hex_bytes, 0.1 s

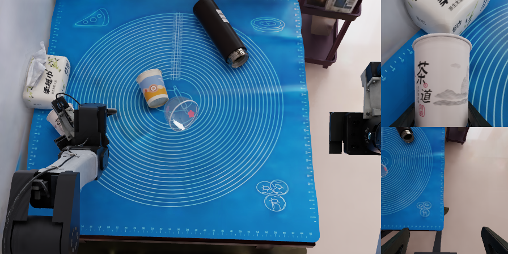R 296 754 347, 1 88 47, 100 -1 -1, 92. L -274 1033 464, -43 72 54, 80 2 60, 55. Camera 1061, 0 90 43, 100 0 0

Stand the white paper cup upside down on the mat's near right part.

80080080080080080000080080080080080080069D
